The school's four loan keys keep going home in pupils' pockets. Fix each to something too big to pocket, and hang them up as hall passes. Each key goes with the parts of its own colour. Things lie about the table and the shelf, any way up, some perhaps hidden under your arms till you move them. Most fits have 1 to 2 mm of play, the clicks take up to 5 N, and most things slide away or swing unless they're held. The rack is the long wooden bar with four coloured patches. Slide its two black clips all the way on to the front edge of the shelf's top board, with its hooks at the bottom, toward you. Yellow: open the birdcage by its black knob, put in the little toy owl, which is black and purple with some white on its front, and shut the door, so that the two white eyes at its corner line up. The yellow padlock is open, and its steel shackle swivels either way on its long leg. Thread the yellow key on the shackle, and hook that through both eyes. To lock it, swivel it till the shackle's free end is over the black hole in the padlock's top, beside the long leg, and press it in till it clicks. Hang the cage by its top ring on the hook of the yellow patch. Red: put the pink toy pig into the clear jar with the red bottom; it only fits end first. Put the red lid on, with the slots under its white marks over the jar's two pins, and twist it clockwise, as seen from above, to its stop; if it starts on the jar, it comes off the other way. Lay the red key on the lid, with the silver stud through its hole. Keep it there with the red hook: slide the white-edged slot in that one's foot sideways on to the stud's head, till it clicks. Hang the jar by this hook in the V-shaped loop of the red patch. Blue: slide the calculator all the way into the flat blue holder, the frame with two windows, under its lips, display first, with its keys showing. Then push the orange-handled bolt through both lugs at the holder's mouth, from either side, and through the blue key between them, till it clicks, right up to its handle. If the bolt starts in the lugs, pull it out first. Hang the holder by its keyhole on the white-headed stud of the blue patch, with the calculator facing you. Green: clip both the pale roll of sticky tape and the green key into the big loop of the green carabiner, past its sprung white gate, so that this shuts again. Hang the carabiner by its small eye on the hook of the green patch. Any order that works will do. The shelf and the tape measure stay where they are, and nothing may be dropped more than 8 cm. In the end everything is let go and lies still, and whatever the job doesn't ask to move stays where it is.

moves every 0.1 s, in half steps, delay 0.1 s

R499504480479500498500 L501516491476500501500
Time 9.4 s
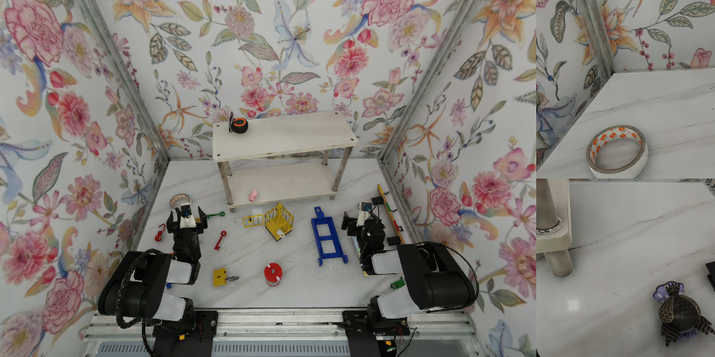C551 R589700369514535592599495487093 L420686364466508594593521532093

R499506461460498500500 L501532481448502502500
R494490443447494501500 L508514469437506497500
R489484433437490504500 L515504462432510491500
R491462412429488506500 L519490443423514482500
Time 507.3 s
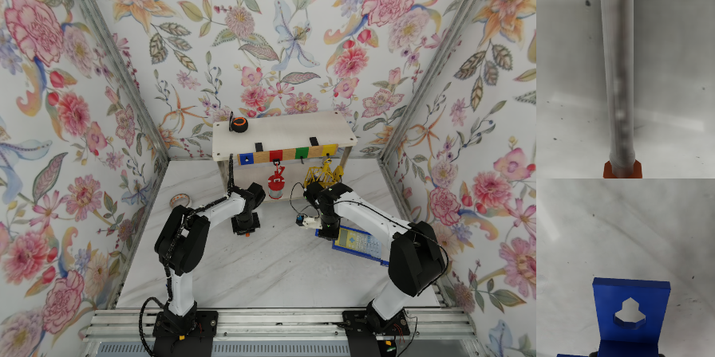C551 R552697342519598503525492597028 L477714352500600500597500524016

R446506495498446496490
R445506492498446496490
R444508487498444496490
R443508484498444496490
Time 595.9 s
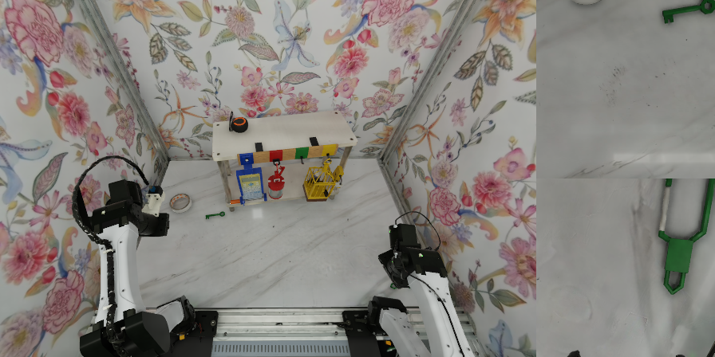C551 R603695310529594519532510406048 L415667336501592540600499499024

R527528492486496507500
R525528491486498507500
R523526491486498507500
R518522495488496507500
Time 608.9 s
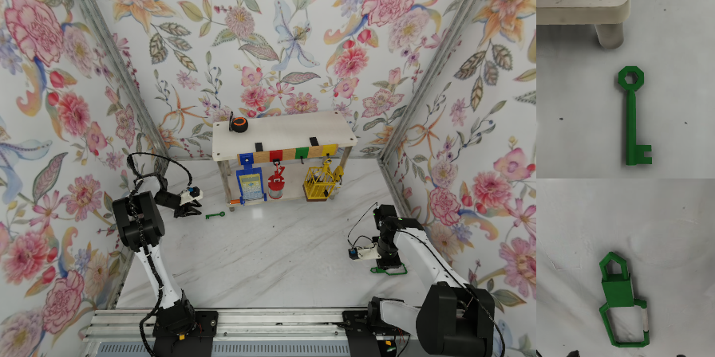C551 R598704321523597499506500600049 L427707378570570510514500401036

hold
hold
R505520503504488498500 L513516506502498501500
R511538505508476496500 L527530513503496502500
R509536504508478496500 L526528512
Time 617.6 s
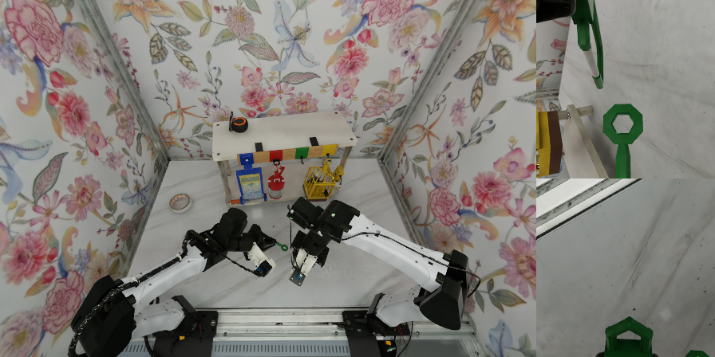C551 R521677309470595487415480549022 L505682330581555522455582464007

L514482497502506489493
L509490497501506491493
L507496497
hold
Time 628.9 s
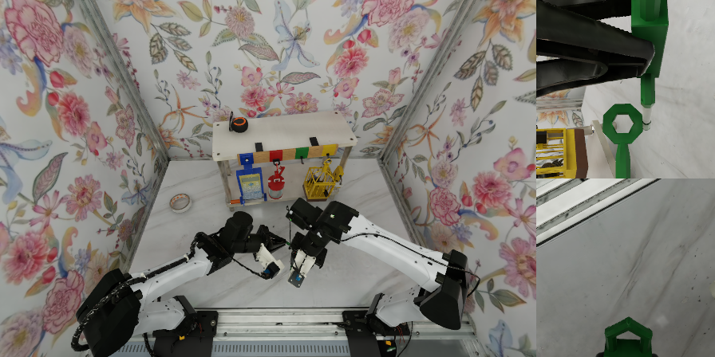C551 R519677308468593485415479549021 L513679329587545520463587468008

R509502501 L479500506501500506493
R500504493 L495474511509500494493
R492508490491496499490 L512446522520500484493
R491508489490496501490 L519432525523500479493
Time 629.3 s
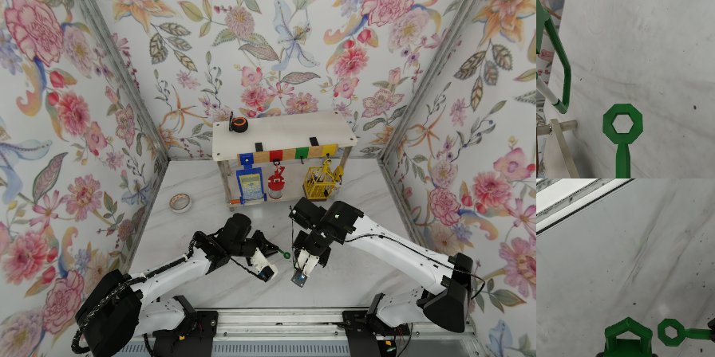C551 R522676309470595490415479549021 L507688326581557515453578459008

R491508492490498501490 L522428529524500478493
R491506492492498502490 L523426530524500478493
R491502492493498503490 L523426530524500478493
R492498494 L523426530524500478493
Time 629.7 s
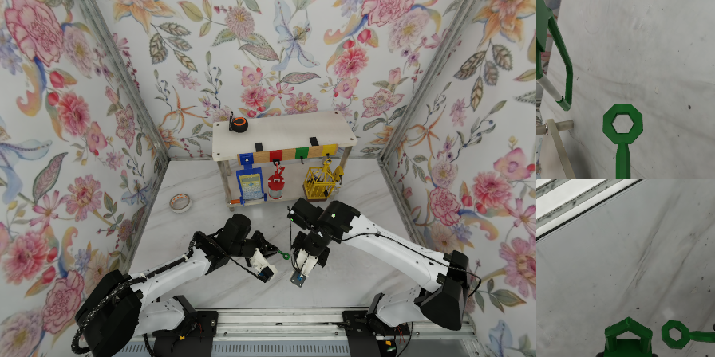C551 R521677309472595487415481549021 L506688326581557515453578459007

R495498497 L524430528523502479493
L522440524521502483493
L518454519517500485493
L511470512511500491493
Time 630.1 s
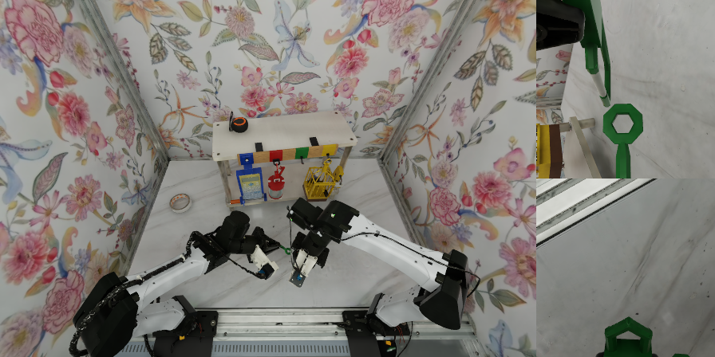C551 R521677308471594485415481549021 L508682328584551518457583464007

L506486506506500494493
L502496504
hold
hold
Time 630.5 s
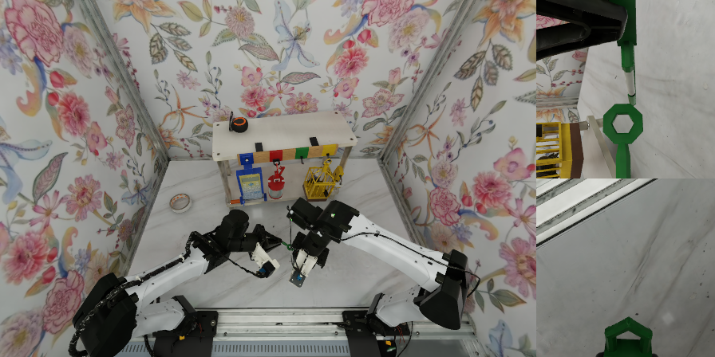C551 R521677308470594485415481549021 L510679329586547520460586468007

L500504500
L500504500
L500504500
L500504500
L500504500
L500504500
L500504500
L500504500
L500504500
L500504500
L506506499499498502493
L511508498498496503493
L515508496
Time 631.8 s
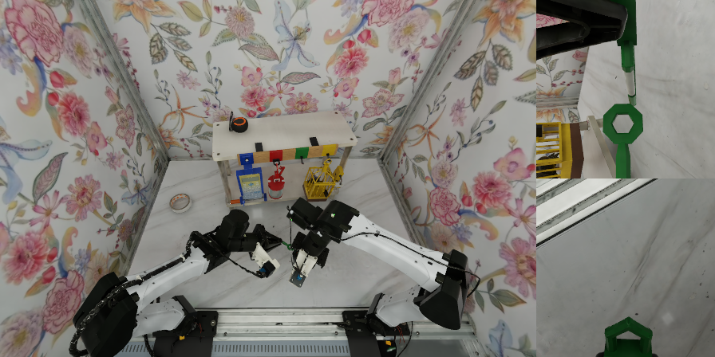C551 R521677308470594485415481549021 L510679329586547520460586468007

L518506495
L515502496
L516500498501496498493
L513500499
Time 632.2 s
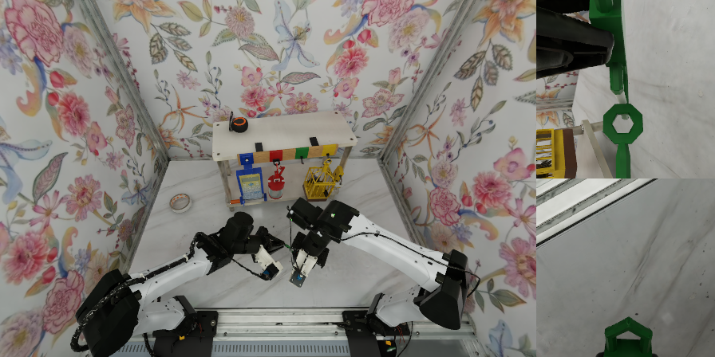C551 R521677308470594485415481549021 L512681328585549520459585467007

L513502499
L513502499501498498493
L512504501
L509506504
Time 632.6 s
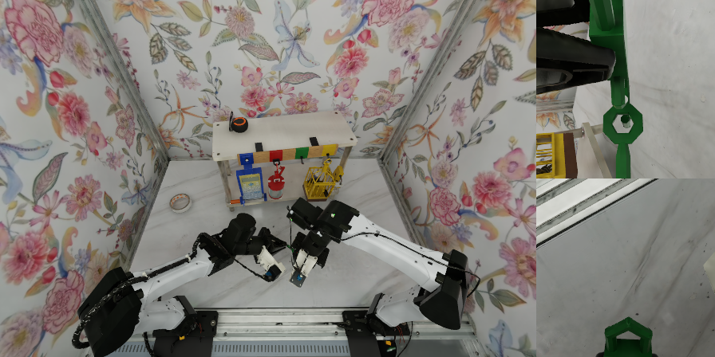C551 R521677308471594485415481549021 L514681327585549520459585467007

L507504504
L506500502
L504498501
hold
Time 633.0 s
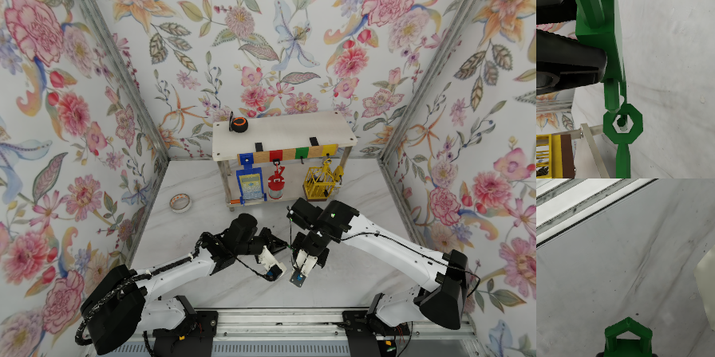C551 R521677308471594485415481549021 L514682328585549520458585467007

hold
hold
hold
hold
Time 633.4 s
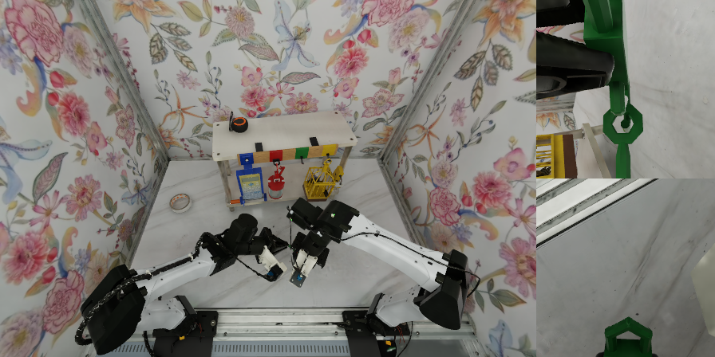C551 R521677308471594485415481549021 L515682328585548520459585467007

hold
L498504499
L497504498
L497506498
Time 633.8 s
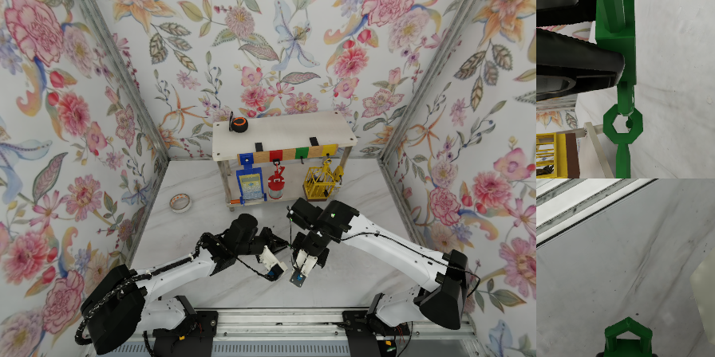C551 R521677308471594485415481549021 L515681328585548521460586467007

L498504499
L500504500
L501504503
L502504504
L502504504500500500493
L504502505
L504500508502500497493
L503502509
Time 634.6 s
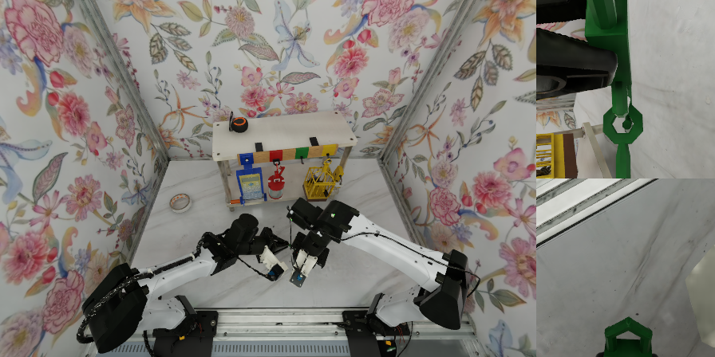C551 R521677308471594485415481549021 L515682328585548521460585467007

L505504511503498499493
L505506511
L504506512
L503508514503496499493
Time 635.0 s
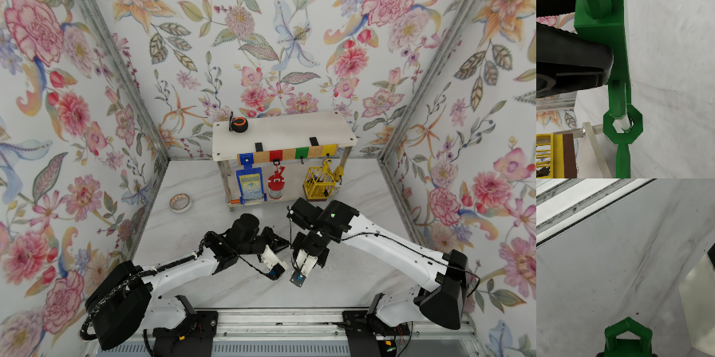C551 R521677308471594485415481549021 L516683329585548521460586467007

L502506511
L502502508
L498502506
L499502504
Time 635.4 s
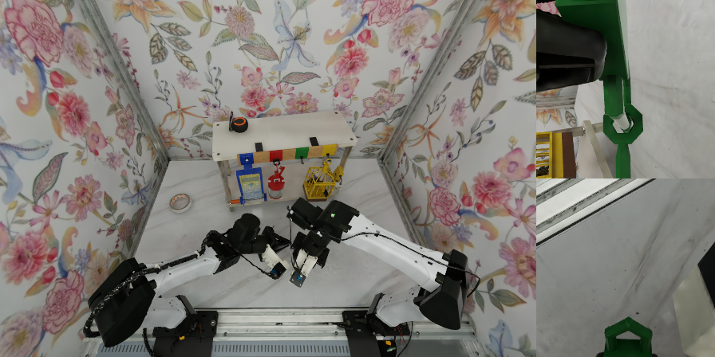C551 R521677308471594485415481549021 L516684330585548523460586468007

L499502504
L499502504
hold
hold
hold
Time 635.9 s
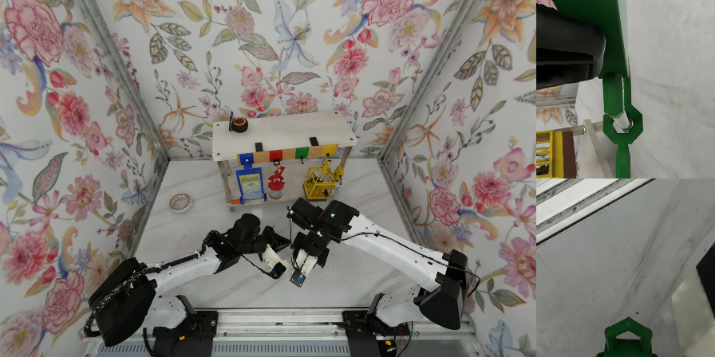C551 R521677308471595485415481549021 L517684331585547523461586468007

hold
L496510492497502505514
L492520483492506509514
L469514475491506511511
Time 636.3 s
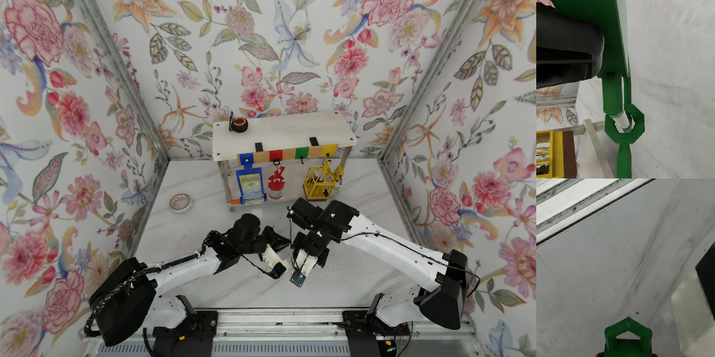C551 R521677308471595485415481549021 L517684331585547523461586468014

L444506465488506511500
L424486459483502511517
L416470461480498508517
L413446483474484502509
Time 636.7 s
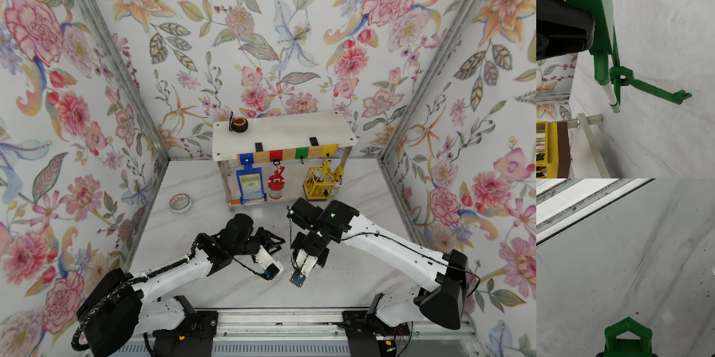C551 R521677308471594485415481549021 L510681329584549523460585465032

L408430504469470499500
L401426533463450495500
L397426547458438491500
L391448552450430488500
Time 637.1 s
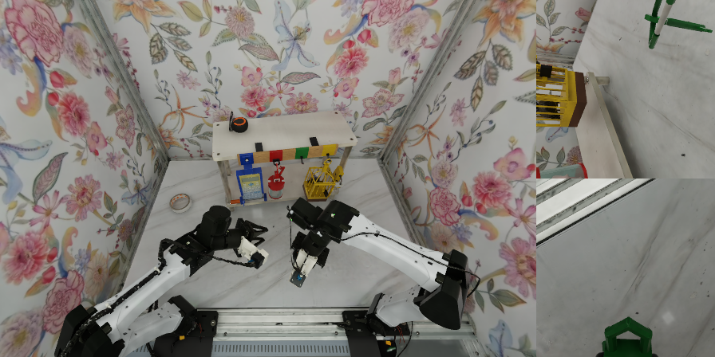C551 R521677308471594485415481549021 L495669334580548535472582450036

L389466556446426491500
L388470557445422490500
L389466556446422491500
L388468557445420490500
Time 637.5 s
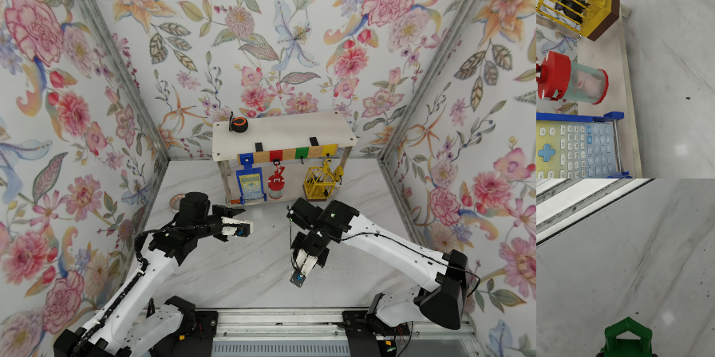C551 R521677308471594485415481549021 L477661346566553554502570429036

L385472553445420490500
L384474548445418490500
L386476542445418490500
L387474536443418488500
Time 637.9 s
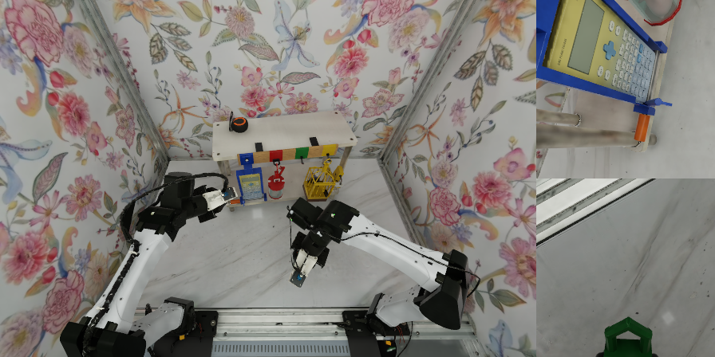C551 R521677308471594485415481549021 L460655358544563564538552423036

L387476533443416488500
L387474533444416487500
L389474530447416486500
L395482529449416486500
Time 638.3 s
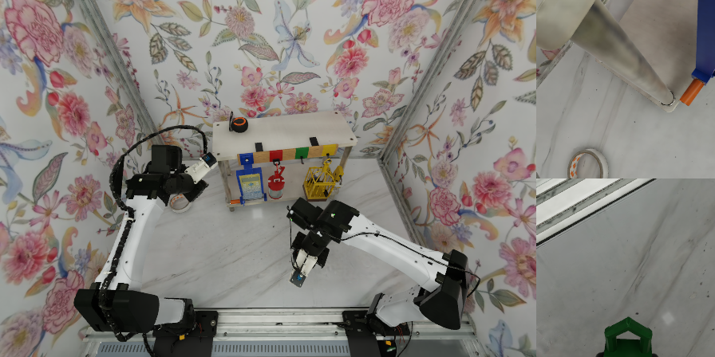C551 R521677308471594485415481549021 L443648371522574563571532437036

L400490525453416483500
L404512518457416481500
L406528515459414478500
L412554502461414476500
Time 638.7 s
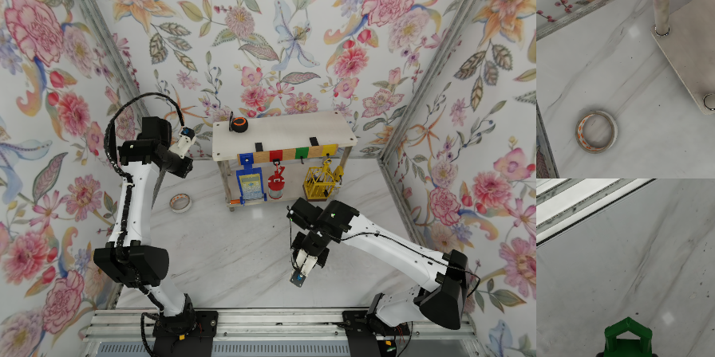C551 R521677308471594485415481549021 L427644382504583556593516468036

L417568495462416475500
L422588480460416473500
L426594475460416473500
L428600474461418476500
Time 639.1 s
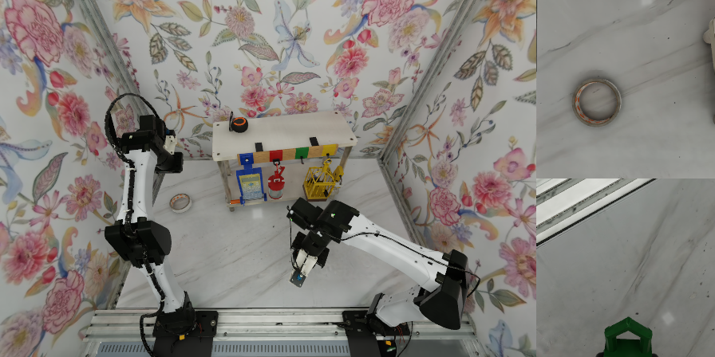C551 R521677308471594485415481549021 L414656386496591542600501508036

L431602478462422477500
L435594483466432482500
L441584485469442485500
L446578483473454487500
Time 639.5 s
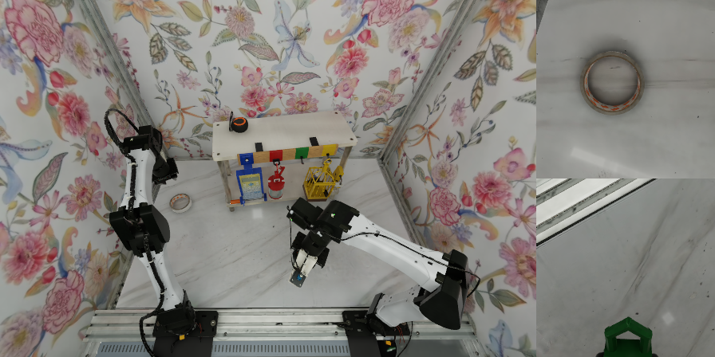C551 R521677308471594485415481549021 L403673387494597525589494545036

L451580484473462490500
L459580478475472491500
L466580480476482493500
L473574475477490494500
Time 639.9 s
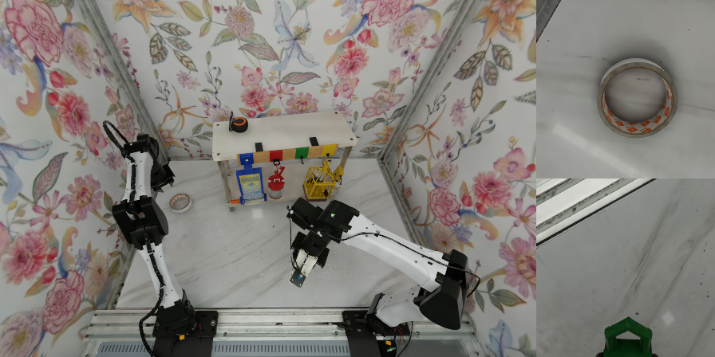C551 R521677308471594485415481549021 L395686388495599516578494562036

L479578470476494493500
L483584465474498492500
L483586465472498491500
L491562467476500493500
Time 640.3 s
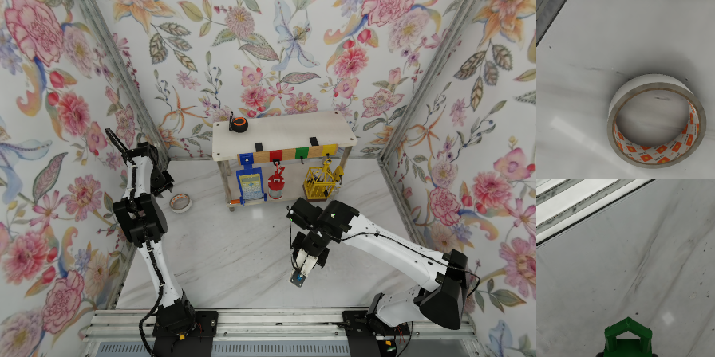C551 R521677308471594485415481549021 L391697389497599511576496565036

L498536467480502494500
L505514467483504496500
L505502467485504497500
L506502466485504497500
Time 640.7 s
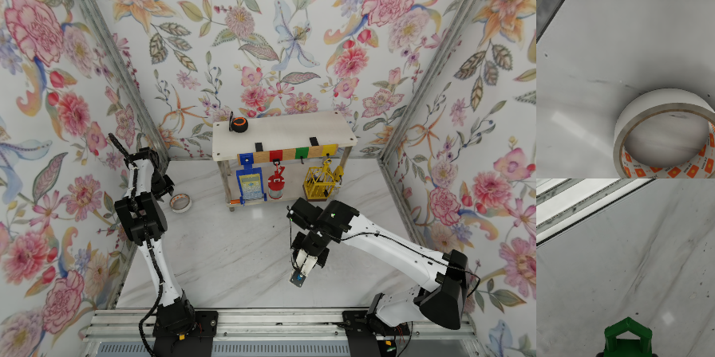C551 R521677308471594485415481549021 L390703389498600508575497566036

L506502466485504497500
L506502466485504497500
L505502470487504498500
L505502474489502498500
L502500482494500498500
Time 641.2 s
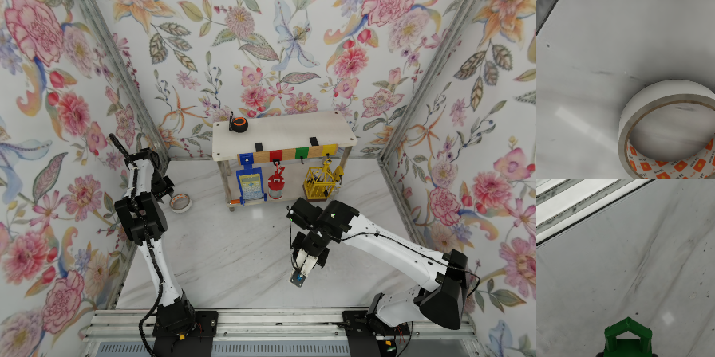C551 R521677308471594485415481549021 L390703386498600504576499565036

L501498491
L498494499
L499492502
L499492504
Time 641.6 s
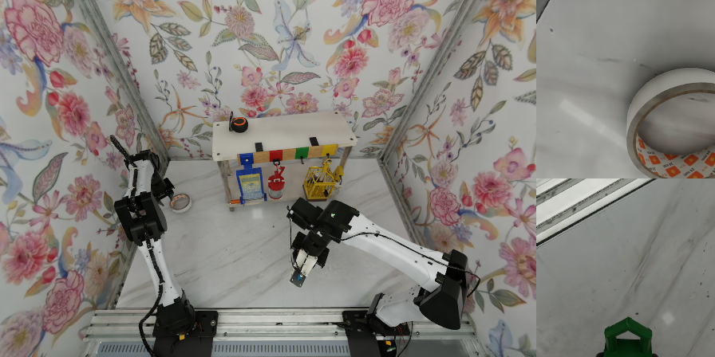C551 R521677308471594485415481549021 L390704384499600501576500565036

L499492504
L499492504
L499492504
L499492504
L499494504
L499494504
L499494504
L499494504
L499494504
L501496503
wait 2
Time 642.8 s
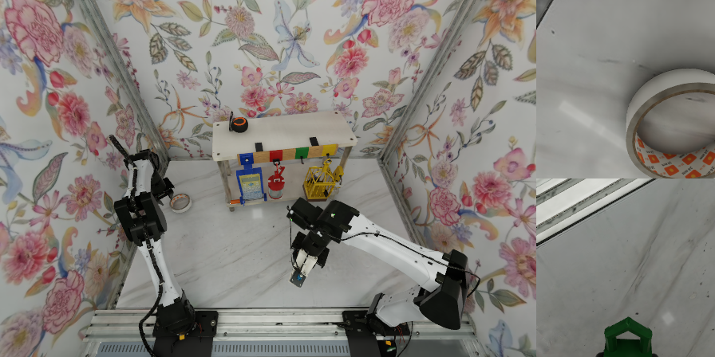C551 R521677308471594485415481549021 L390703385499600502576500565036

hold
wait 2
L502524504
L502542508500502500500
L503556509
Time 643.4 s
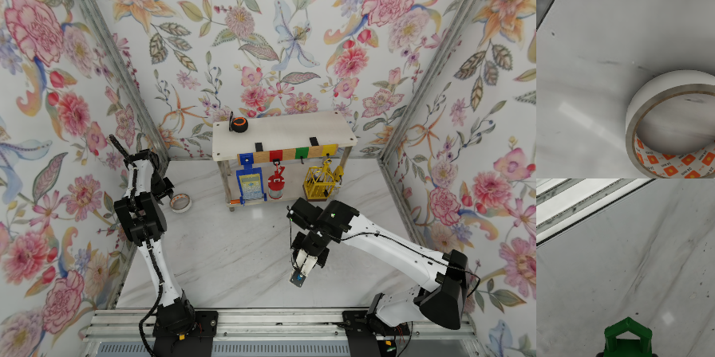C551 R521677308471594485415481549021 L390704385499600502576500565036

L502544508
L501542506
L502544501497502498500
L502546497
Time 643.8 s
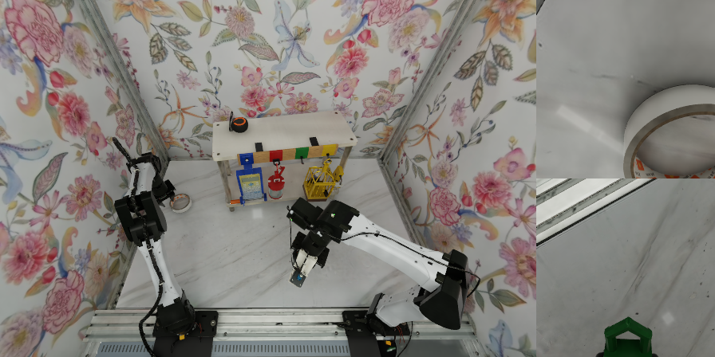C551 R521677308471594485415481549021 L390709386498600503576499565036

L502542497
L505544496495500497500
L506544494495502497500
L505542496495502497500
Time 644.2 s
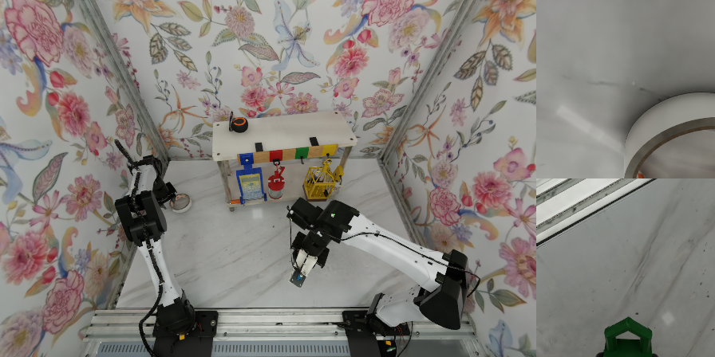C551 R521677308471594485415481549021 L390712385499600503576499565036

L506544494493502496500
L506536494495502497500
L506534494493502496500
L507532493493502496500
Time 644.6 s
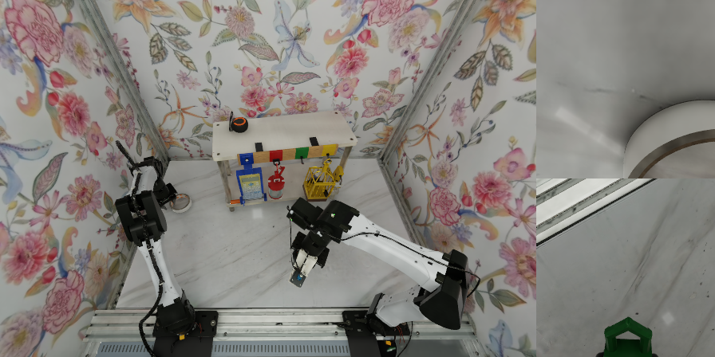C551 R521677308471594485415481549021 L390714385498600503576499565036

L506528494493502496500
L506528494493502496500
L506528494493502496500
L506528494493502496500
L505526496495500497500
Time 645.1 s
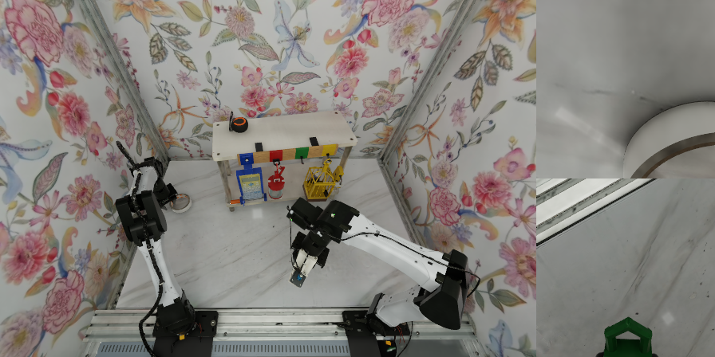C551 R521677308471594485415481549021 L390714385499600503576499565036

L504520498
L503510499
hold
hold
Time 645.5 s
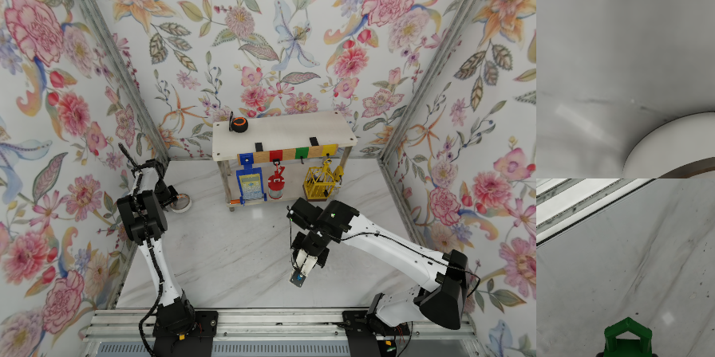C551 R521677308471594485415481549021 L390717385500600501576499565036

hold
hold
hold
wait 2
L500500500500500500463
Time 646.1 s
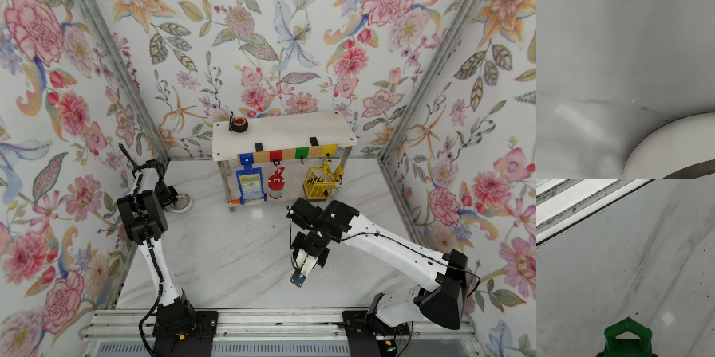C551 R521677308471594485415481549021 L391718385500600501576499565036

L500500500500500500463
L500500500499500502485
L498500499499500502495
L498500499499500502495
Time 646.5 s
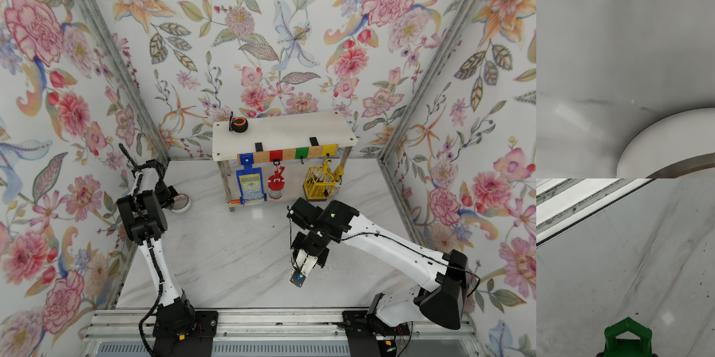C551 R521677308471594485415481549021 L391718385500600501576499565005

L498498499499500502495
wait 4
R478496500501510513490 L501476498500502500496
R455494499499520526490 L502452497498506499496
R436492498499528538490 L511434498506516499496
R423490497499532545490 L519424503513524499496
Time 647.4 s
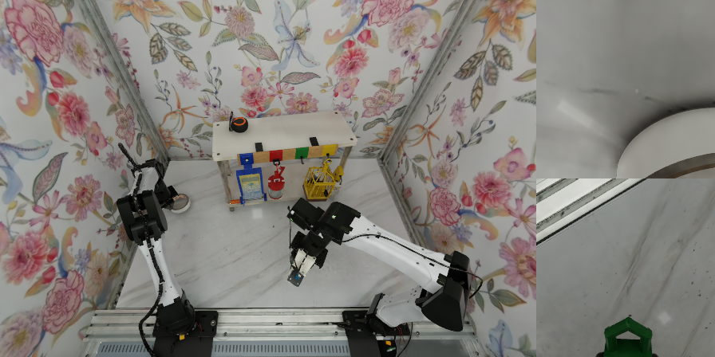C551 R518677308465593487419476553021 L391716384500600499577500564005

R415486501498536549490 L549426473514538497496
R410482505499538552490 L577414445514548493496
R407476510498540554490 L600402425517556489496
R403470512498540557490 L604398427522560488496
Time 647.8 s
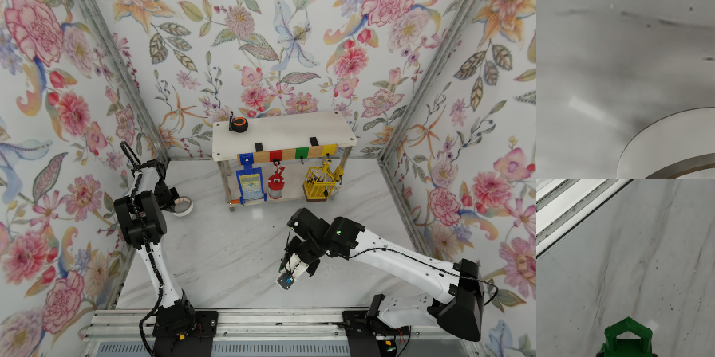C551 R509678306447584493433463565021 L398710376503600497586499552005

R402466514499540559490 L606406424523562487496
R402462517501540560490 L606416419520562487496
R404456522503544560490 L608422420522562486496
R403450527504546563490 L609426419520564484496
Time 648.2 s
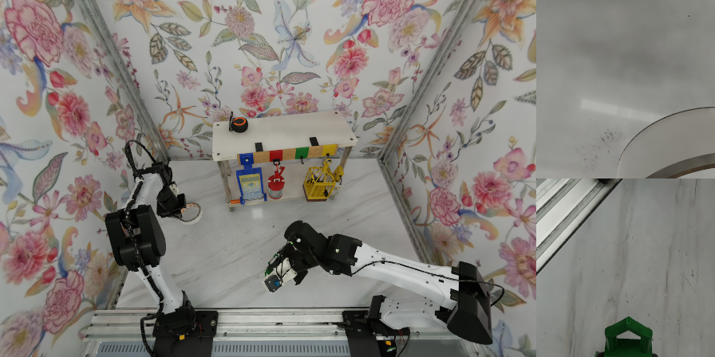C551 R498679304430572500453454575021 L413697361507600502597493525005

R425446530506536552490 L614428419518566483496
R447448532507528540490 L616430423518566483496
R466450533507520529490 L625434434519572482496
R476462525506514521490 L632438441519574482496
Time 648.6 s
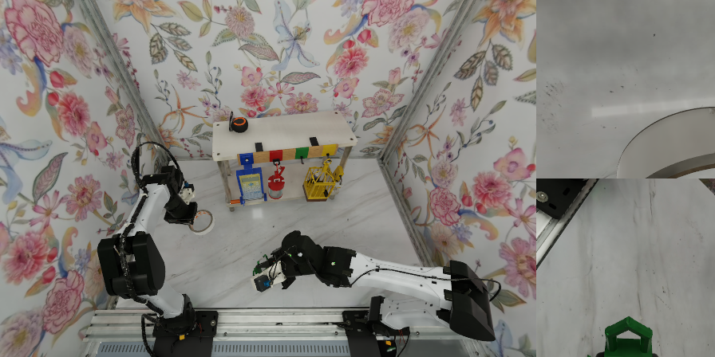C551 R490677305420559510471448580021 L430687349513599506599487492005

R482472519506510516490 L639444453519578482496
R485476516506508513490 L644450461519580482496
R486480514507506512490 L638456469518576481496
R489484509504504508490 L630454478518574481496
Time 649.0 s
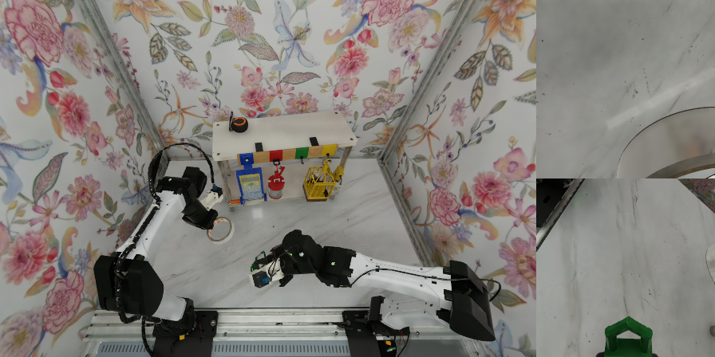C551 R488674307418556513476446580021 L451681342520598505587484453005

R492490504503502507490 L618448489520564480496
R494496501 L609448495520558480496
L604456499518552481496
L602462503515548481496
